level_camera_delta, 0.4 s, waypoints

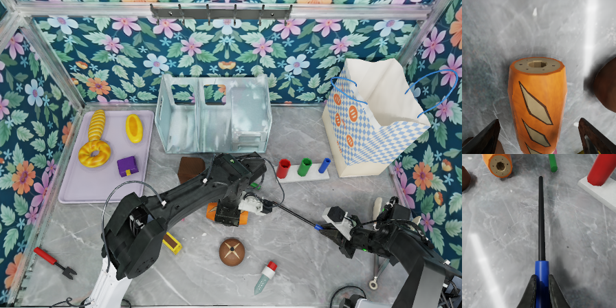R 286 806 241, -64 65 41, 54 0 84, 15. L 7 793 294, -1 100 0, -16 0 -99, 81. Camera 853, 1 85 53, 100 -1 0

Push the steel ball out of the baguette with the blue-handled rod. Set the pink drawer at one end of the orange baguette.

R500500500500500500489 L501520501502501499501
